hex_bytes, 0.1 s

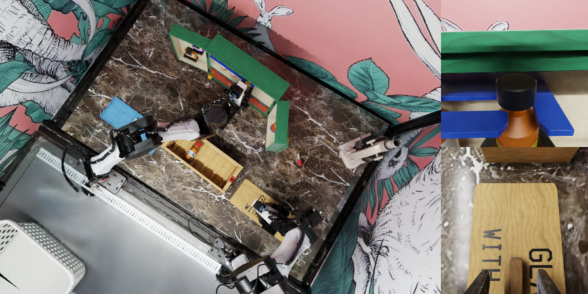R 151 1181 -89, -49 79 37, 60 0 80, 40. L 98 1054 356, 60 -6 80, 80 1 -60, 31. Camera 1229, 0 99 12, 100 0 0

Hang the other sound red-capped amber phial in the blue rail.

80080080080080080090B8037E97FA800800800C50
